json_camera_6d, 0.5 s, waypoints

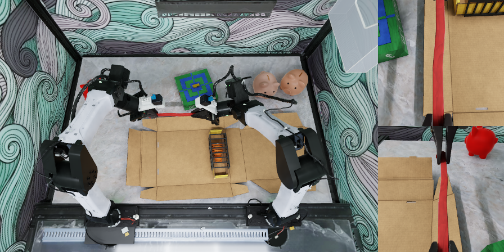R 20 -47 824, -93 15 32, -3 -94 34, 9. L -134 -46 820, 63 24 74, 4 94 -35, 9. Camera 893, 0 -35 -94
{"right": {"position": [0.020, -0.047, 0.824], "rotation": [-0.355, -0.311, -0.882, -0.032, -0.938, 0.344], "gripper": 0.009}, "left": {"position": [-0.134, -0.046, 0.820], "rotation": [0.776, -0.250, -0.579, 0.044, 0.937, -0.346], "gripper": 0.009}}

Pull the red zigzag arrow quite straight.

{"right": {"position": [0.022, -0.048, 0.820], "rotation": [-0.343, -0.313, -0.885, -0.034, -0.938, 0.345], "gripper": 0.000}, "left": {"position": [-0.161, -0.043, 0.816], "rotation": [0.780, -0.258, -0.570, 0.045, 0.932, -0.360], "gripper": 0.000}}
